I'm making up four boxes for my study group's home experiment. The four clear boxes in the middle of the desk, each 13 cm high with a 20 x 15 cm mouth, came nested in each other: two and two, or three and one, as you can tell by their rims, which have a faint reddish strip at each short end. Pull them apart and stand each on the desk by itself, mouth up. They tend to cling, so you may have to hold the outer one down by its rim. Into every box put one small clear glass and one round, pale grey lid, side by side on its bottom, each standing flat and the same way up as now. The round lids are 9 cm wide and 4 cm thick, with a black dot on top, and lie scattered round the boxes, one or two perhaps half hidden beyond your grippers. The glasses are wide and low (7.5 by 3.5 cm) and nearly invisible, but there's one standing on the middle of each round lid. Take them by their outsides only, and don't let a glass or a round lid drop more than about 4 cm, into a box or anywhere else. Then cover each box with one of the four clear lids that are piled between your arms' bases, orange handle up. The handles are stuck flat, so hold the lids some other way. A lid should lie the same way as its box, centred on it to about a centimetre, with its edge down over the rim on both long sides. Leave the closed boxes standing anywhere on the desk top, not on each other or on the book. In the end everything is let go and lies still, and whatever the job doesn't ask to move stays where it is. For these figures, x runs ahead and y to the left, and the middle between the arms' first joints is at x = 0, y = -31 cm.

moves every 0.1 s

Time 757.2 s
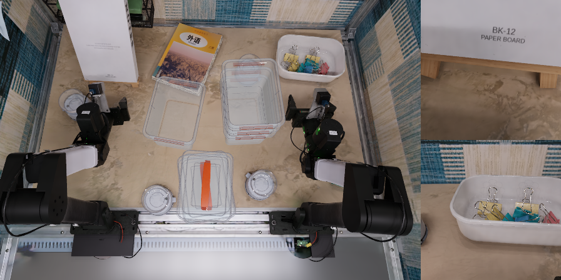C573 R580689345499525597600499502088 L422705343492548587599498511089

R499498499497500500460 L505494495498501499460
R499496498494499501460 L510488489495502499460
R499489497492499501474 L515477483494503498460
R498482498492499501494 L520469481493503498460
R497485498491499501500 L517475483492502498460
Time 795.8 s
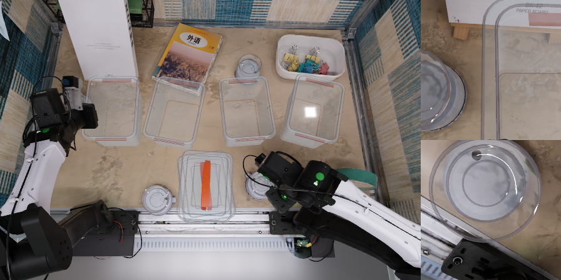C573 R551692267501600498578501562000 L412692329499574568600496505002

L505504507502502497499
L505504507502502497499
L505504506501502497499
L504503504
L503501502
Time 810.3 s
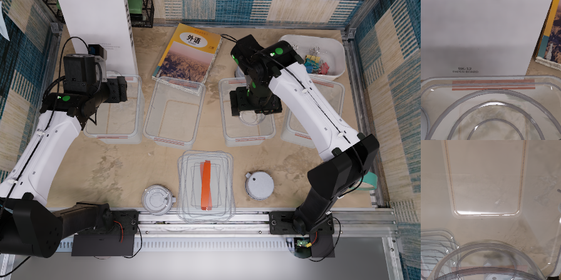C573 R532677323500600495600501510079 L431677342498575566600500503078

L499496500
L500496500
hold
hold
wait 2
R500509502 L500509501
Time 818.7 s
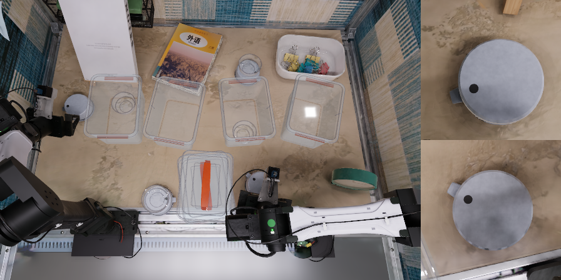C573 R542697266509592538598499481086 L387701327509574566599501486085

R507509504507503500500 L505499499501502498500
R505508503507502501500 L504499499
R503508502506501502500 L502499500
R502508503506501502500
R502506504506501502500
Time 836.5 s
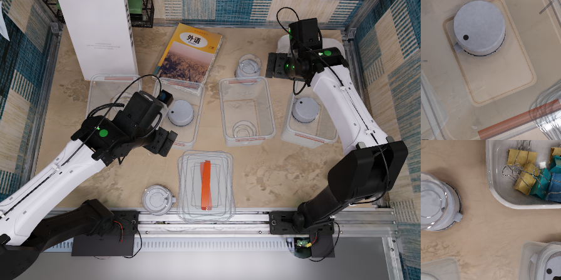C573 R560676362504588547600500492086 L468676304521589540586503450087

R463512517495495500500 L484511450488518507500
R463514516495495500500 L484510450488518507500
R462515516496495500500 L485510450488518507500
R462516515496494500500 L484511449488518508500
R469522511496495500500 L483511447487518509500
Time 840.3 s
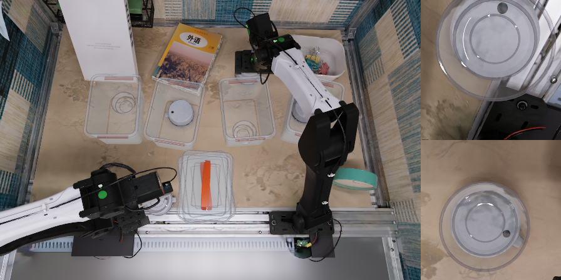C573 R539693373500593537600499503086 L452691256499600502539502408087

R501513502491500500500 L519520508501500497500
R502508501492500500500 L522519509501500497500
R503506501492500500500 L522517509502500496500
R502505503494500500500 L523513510502500495500
R503507504494500500500 L522511509502500496500
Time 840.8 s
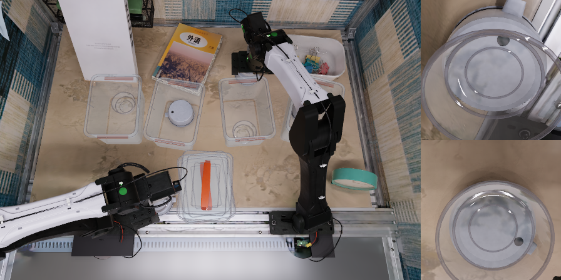C573 R538699374499596528600500504086 L456699258497600502539502408087

R504506505496500500500 L521510509501500496500
R504503508 L520510509501500497500
R503501510 L519510509501500497500
R503499511 L518511508
R503499511 L514507507
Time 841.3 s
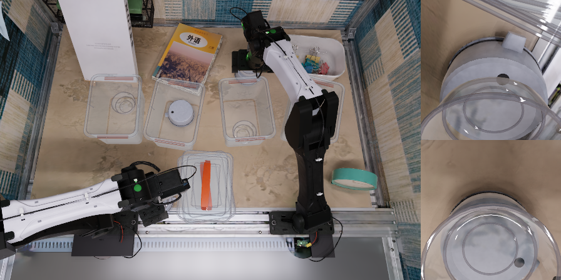C573 R539703378499597526600500502086 L462702260498600502539502408087

R503500509 L510504505
R503498506 L507502504
R503498505 L505502503
R503498506 L505502503
R503497506 L504502503
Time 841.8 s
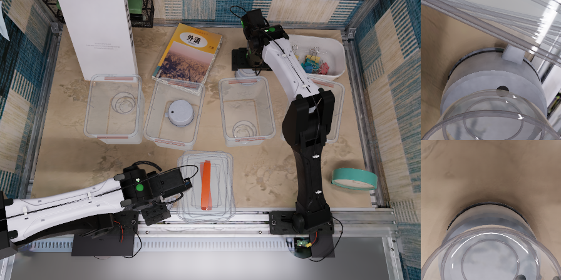C573 R538705381499597526600500502086 L463703261499600502539502408087

R503498506 L503501503
R504499506 L502501502
R503498506
R504497503
R504496500
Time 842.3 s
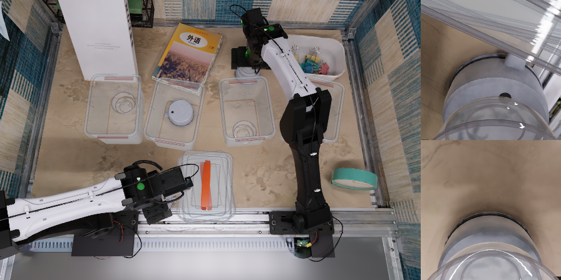C573 R539706383499597526600500502086 L464703261500600503539502408087

R504494500
R504494500
R504494500
R502495501
R501496501
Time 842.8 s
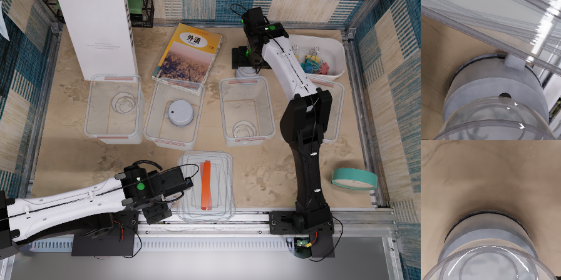C573 R539705382499597526600500503086 L464703261500600503539502408087

R501497501
hold
R501502499
R499502499
R499502499
R499502500
R499502500
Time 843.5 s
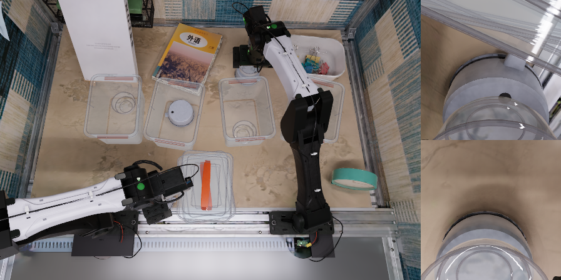C573 R540704383499597526600500503086 L464703261500600503539502408087

R499502500
hold
hold
hold
R499499500500501500495 L500500499500500500495
R499499500500501500495 L500500500500500500495
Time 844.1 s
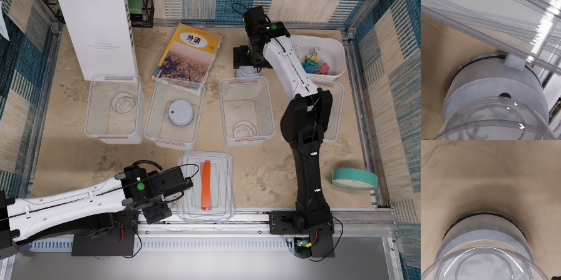C573 R540705383500597525600500503083 L464703261500600502539502408084

R499499500500501500490 L500499500500500500490
R499499500500500500490 L500499500500500500490
R499499500500500500490 L500499500500500500490
R500499500501500500490 L500499500500500500490
R500499500501500500495 L500499500500500500495
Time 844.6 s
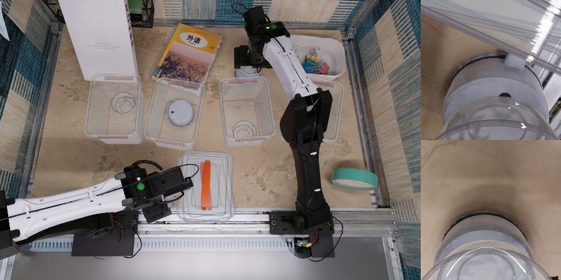C573 R540705383500597525600500503078 L464703261500600502539502408079

R500499500501500500495 L500499500500500500495
R500499500501500500495 L500499500500500500495
R500499500500500500505 L500499500500500500505
R500494500502500500500 L499493499
R500490501 L498487499
R500479500506500501500 L498473499
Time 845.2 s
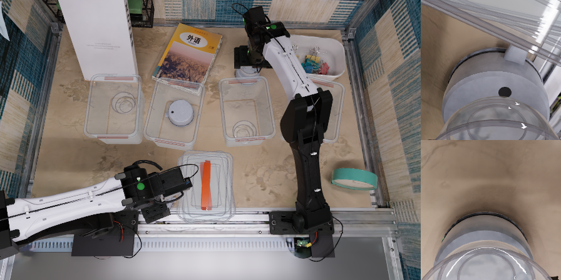C573 R540705383500597526600500503078 L463702261498600502539502408079

R500467500510500501500 L501460501
R509452496509501500500 L505452512502494496500
R518436497507502500500 L504453521501488497500
R528432497506504501500 L501465526500484498500
R538434493504505500500 L500475525500485499500
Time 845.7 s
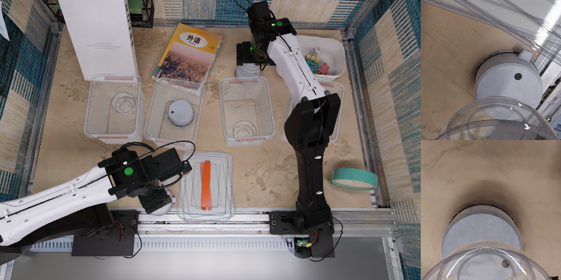C573 R542695381500596529600500502078 L465687268502600503550502414079

R544443486501505500500 L501483523499486500500
R537455488500504500500 L502488516500490500500
R531458483500503500500 L506486518501489498500
R530458478499502500500 L506485520501487497500
R529455472498502501500 L507482526501485497500
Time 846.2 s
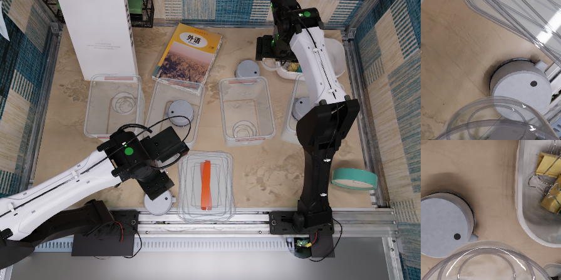C573 R555685376503597525600499494078 L465683275501600502563501423079

R525459477 L507486521502488497500
R525465471498502501500 L507486520502488498500
R526470466497503501500 L506485521501487498500
R528471459495504501500 L508482528502484498500
R521472468498503501500 L507485522502487498500
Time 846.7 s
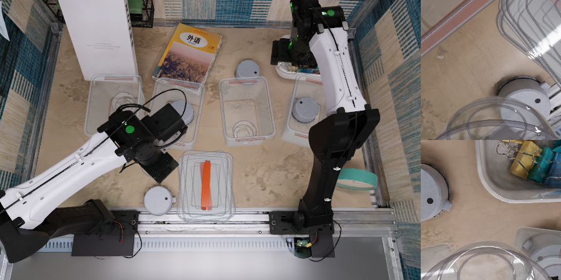C573 R565677365504598519599499489078 L468678284502600503575501434079

R519476468498503502500 L506487521502488498500
R519482463496503502500 L505488521502487498500
R522485456494504502500 L506486527502484498500
R517483465497503502500 L506488522502487498500
R519482465497504502500 L506491522503487497500
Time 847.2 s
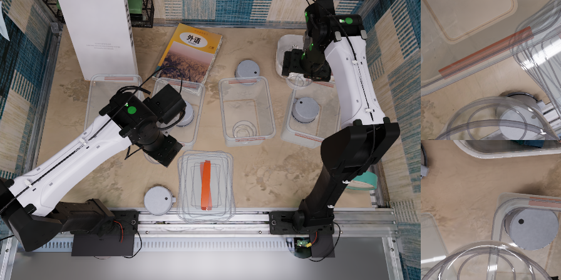C573 R571675352503599512599499484078 L470675292502600504585500447079

R520484462497504502500 L505494521503486497500
R522487456495504502500 L505494525503484496500
R517487464496503502500 L507494523503487496500
R516486464497503502500 L508493526503487497500
R518489462496503503500 L510493529503486498500
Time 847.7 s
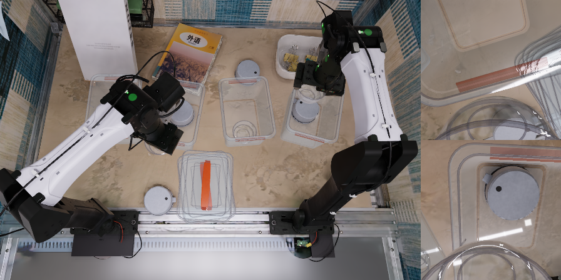C573 R578674340502600506598499478078 L470674299503600505592499461079

R520491456495503503500 L510492531502484498500
R516489465496502502500 L507494524502487499500
R511495472497501502500 L506493522500488501500
R508502478 L506492522498489502500
R506507479497500502500 L506491524498489502500
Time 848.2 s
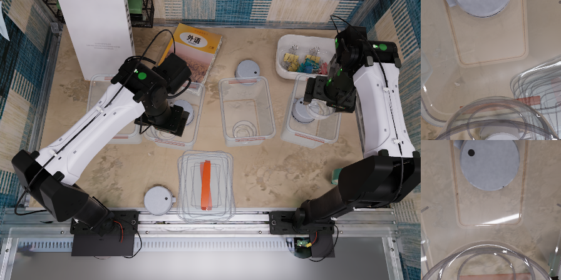C573 R583676328501600499597499474078 L474672309502600504597499475079

R506504485 L504494521498490503500
R505497492 L501495511498493502500
R504493495503500501500 L500498507499494502500
R502490497503499501500 L500501506499495502500
R502491497 L501503508499495502500
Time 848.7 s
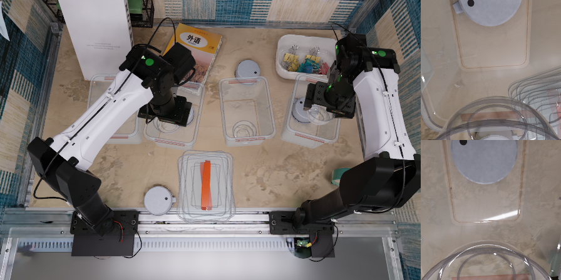C573 R584678326500600497596499473078 L475672312499600500598501482079

R502491496 L502504511500496501500
R502491496 L502504511500496501500
R501492496 L502503511500496501500
R500494497 L503501510501497500500
R500497497 L502499507
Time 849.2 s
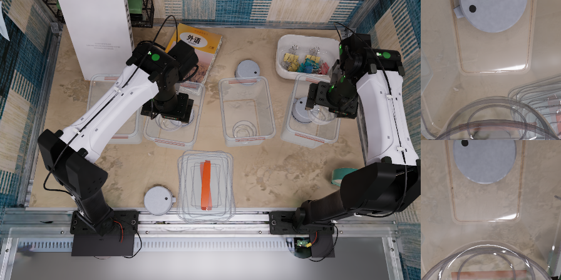C573 R584676325500600500597500474078 L476675315497600498599503484079

R500499498 L501498505
L501498505
L502497505
L501497505
L501498504
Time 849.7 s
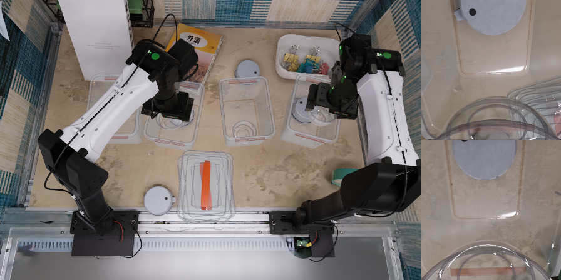C573 R584676325499600499597500475078 L476674316498600499599502485079

R500499502 L500500502
hold
hold
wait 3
R500510501501501499500 L501508501
R499519502 L502517502
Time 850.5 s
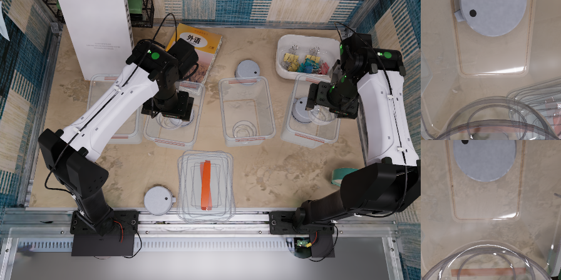C573 R584677325500600499597500475078 L477675316498600499599502486079

R499534500 L502532500
R499542498 L501543496
R500533500503501500500 L501533497
R500532505505501500500 L504529500502500497500
R500533508506501500500 L506527503503500496500
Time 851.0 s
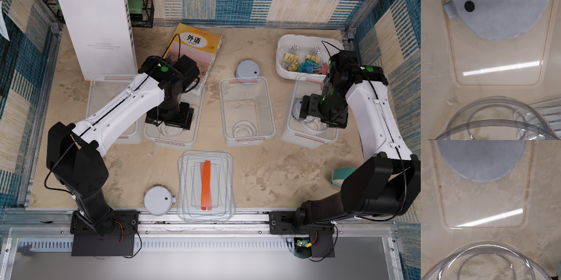C573 R584691323499600497597500474078 L475690315495600495599504486079

R500540507505501500500 L504535501502501497500
R500541506504501499500 L503537499501501498500
R501530508504501499500 L504527501
R501526508504501500500 L504524502
R501526507 L504523502
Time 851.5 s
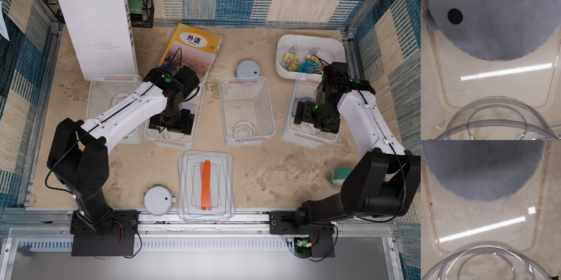C573 R584701324500600501597500475078 L476700315496600496599503486079

R500524503 L502520499
R500525501 L501520498
R500523501 L501519498499501499500
R500524500 L501519498
R499520499 L500516497
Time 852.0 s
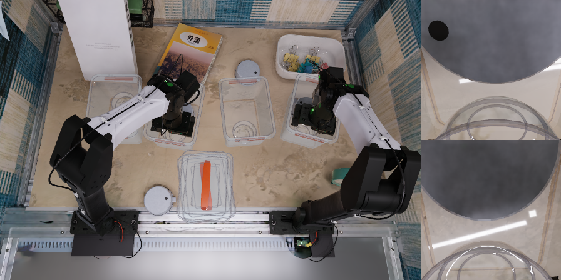C573 R584707324500600502597501475078 L476706315497600496599503486079

R499519499 L499514497
R499518498498501500500 L499513496
R500520497 L499514496
R500521495497501500500 L498515495
R500521495497501500500 L498515495498501500500
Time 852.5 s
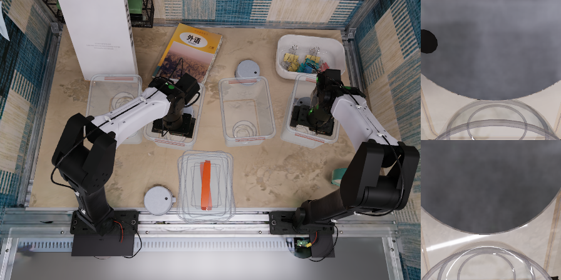C573 R584710325500600502597501475078 L476710315497600496599503486079

R500517496 L498512495
R500514496 L499509496
R500512496 L498507496
R500511496 L498506495
R500511495 L498506495
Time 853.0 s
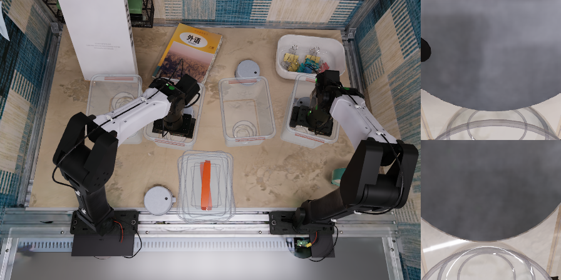C573 R584711325500600502597501475078 L476711315497600496599502487079

R500511495 L498506495
R500510495 L498505495
R500506497 L499504497
L499502499
L500500500
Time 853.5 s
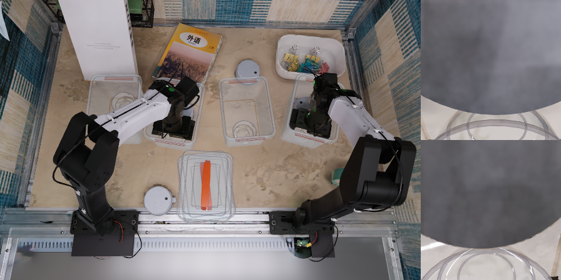C573 R584714324500600500597500474078 L476712314497600495599502486079

hold
hold
hold
R500500499500500500514 L500500499499500501514
R500500499500500500507 L500500499500499501507
